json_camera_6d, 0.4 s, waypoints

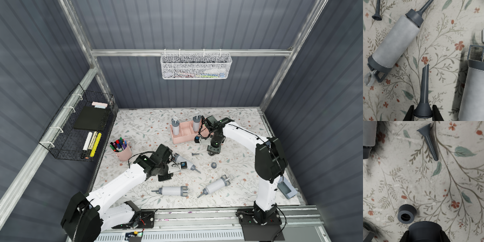R 174 179 911, -10 66 74, 26 -70 66, 31. L -53 258 810, 36 37 86, 14 88 -44, 19. Camera 900, 0 -64 -77
{"right": {"position": [0.174, 0.179, 0.911], "rotation": [-0.960, -0.262, 0.103, 0.263, -0.704, 0.659], "gripper": 0.031}, "left": {"position": [-0.053, 0.258, 0.810], "rotation": [0.924, -0.281, -0.260, 0.145, 0.885, -0.443], "gripper": 0.019}}

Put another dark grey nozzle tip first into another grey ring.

{"right": {"position": [0.152, 0.163, 0.842], "rotation": [-0.832, -0.503, -0.233, 0.222, -0.687, 0.692], "gripper": 0.020}, "left": {"position": [-0.042, 0.213, 0.746], "rotation": [0.951, 0.005, -0.310, -0.068, 0.979, -0.193], "gripper": 0.006}}
